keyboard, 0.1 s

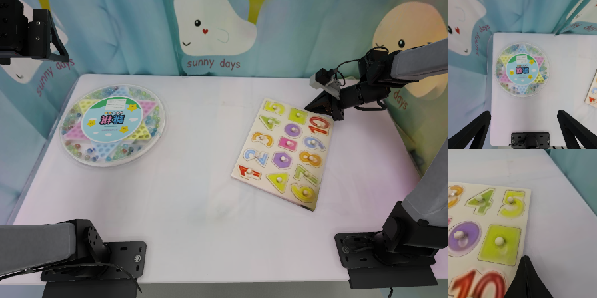R 273 532 469, -73 65 18, 24 -1 97, 0. L -302 244 319, 1 89 46, 100 -2 3, 92. Camera 546, 2 86 52, 100 -2 0

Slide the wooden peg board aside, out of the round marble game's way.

R> a4 s11 e1
